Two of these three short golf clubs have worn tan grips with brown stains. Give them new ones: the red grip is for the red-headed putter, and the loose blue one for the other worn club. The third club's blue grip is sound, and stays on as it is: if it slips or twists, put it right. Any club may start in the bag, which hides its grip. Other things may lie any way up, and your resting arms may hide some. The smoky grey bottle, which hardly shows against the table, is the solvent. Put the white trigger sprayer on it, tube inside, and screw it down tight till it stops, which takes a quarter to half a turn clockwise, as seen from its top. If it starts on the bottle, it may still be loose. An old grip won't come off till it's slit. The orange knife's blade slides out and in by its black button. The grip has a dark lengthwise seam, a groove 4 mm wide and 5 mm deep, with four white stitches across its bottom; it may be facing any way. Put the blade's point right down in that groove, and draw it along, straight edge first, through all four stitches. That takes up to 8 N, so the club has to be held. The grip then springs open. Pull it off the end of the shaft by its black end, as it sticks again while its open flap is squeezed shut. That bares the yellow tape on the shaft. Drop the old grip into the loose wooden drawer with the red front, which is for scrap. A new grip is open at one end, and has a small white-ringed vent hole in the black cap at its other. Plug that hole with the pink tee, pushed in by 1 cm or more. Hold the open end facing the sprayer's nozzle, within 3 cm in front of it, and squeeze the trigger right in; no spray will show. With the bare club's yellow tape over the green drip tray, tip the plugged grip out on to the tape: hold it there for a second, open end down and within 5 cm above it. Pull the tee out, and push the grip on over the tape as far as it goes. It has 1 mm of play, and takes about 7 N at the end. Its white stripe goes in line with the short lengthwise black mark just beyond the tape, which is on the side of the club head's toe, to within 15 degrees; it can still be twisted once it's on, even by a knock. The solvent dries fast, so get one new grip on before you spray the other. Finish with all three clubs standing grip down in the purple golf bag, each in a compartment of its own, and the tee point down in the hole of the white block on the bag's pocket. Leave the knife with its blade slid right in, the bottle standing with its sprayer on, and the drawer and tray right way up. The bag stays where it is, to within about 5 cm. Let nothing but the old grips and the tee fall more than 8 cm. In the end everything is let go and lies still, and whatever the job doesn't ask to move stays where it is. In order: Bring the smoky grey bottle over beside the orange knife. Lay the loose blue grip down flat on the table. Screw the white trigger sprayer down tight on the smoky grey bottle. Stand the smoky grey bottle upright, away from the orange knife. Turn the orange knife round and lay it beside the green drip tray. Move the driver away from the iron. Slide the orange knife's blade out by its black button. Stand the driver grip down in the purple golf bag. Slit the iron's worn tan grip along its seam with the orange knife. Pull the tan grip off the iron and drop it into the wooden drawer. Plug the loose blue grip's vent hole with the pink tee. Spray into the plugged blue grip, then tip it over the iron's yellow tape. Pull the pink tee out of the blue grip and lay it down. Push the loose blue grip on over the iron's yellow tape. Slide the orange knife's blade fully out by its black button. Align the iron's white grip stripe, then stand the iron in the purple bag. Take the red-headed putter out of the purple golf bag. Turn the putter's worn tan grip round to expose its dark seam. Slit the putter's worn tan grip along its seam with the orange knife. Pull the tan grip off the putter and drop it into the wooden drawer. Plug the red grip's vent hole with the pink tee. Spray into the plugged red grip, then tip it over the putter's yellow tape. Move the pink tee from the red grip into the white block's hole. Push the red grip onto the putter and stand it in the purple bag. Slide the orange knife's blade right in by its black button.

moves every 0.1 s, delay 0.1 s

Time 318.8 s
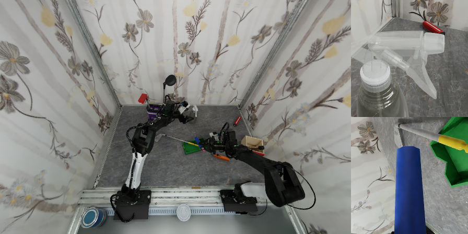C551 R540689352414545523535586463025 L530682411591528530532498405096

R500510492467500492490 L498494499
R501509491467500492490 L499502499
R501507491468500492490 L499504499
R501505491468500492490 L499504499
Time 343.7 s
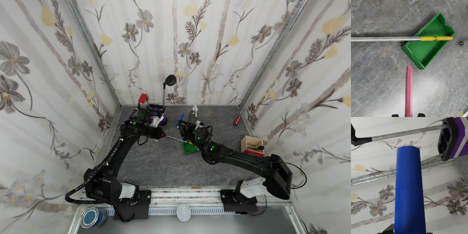C551 R506649363440509580490598481025 L481671354559576527577457453015

R487503477499486501490 L482528507510512506490
R488502477499486502490 L483529504511513506490
R487501475499485502490 L481530502512515506490
R486502470498483502490 L476537501511515507490
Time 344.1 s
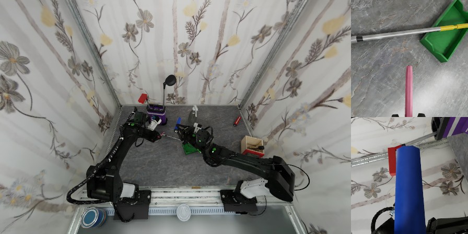C551 R502650357431510571493597479025 L474681356556578526574466442015

R489500475499486503490 L482528501510513505490
R490501474498485503490 L483528498510514505490
R490502472498484502490 L482531495511515505490
R489501468498483503490 L477537493510516505490
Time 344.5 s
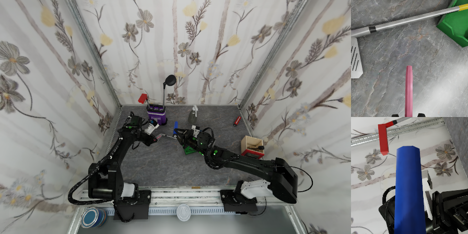C551 R500652350422511561495597476025 L467690355554580526570475433015

R491499474499486503490 L483529494508514504490
R492501473498485503490 L484528492509515504490
R493501471498485503490 L484529488511516504490
R493501466498483503490 L480536483511517504490
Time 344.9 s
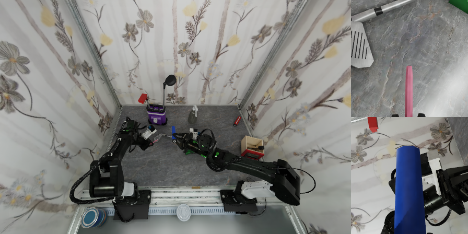C551 R498653343414512550498596474025 L460699353553581525563483424015

R493498473499486503490 L486527487509514503490
R494498472499485503490 L488526486510515502490
R496499471498485503490 L489526483510516502490
R497501468498484503490 L487530479509516502490
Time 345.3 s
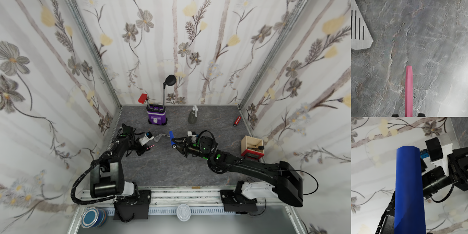C551 R496654335408512538501596472025 L454707349552581525554491416015

R497499471498486503490 L490526480508514502490
R497499474499487503490 L495522485507512501490
R497498476499488503490 L499520489506510500490
R498498478499489503490 L501519490505508499490
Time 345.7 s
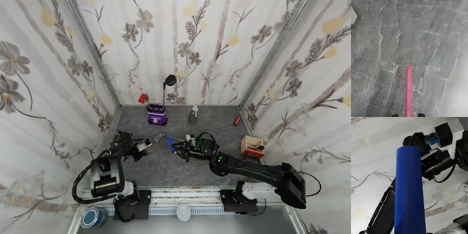C551 R496656328404512527504596471025 L451715345552582525546498411015

R499497481499490503490 L501517491503506498490
R499497483499491503490 L501514491503505498490
R499496487499494502490 L502509493502504498490
R499497488499494502490 L504509493501503498490
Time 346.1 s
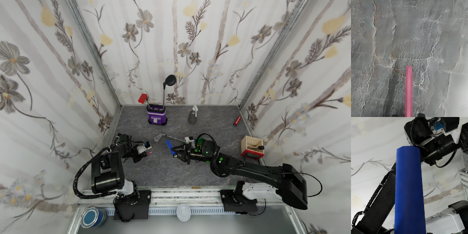C551 R496656324403512520505595470025 L450718344552582525542501409015

R499497489499494502490 L504510493500502497490
R500499489499494502490 L505513492499501497490
R500500488499494502490 L505513491499501497490
R500499491499496502490 L504509492500501497490
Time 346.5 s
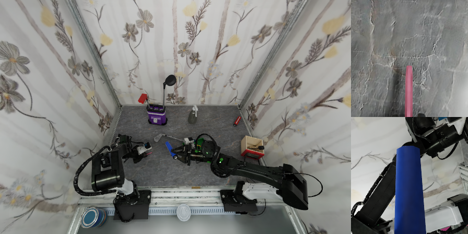C551 R496657322402512516506595470025 L450721344552581525541502409015

R499496493499497502490 L504506493500501497490
R499494495500497502490 L504504493499501497490
R499495495500498502490 L505504492499501497490
R499495496500498502490 L505504491499501497490
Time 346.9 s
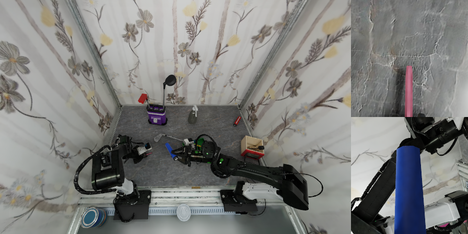C551 R496657321402512515507595470025 L449721345552581526541503409015

R499495496 L505504491499501497490
R499496497 L505504491498501497490
R499495497 L505504490498501497490
R499495497 L505503490498501497490
R499495497 L505503490498501497490
R499495497 L505504490498501497490
R499495497 L505503491498501497490
R499496497 L505503490498501497490
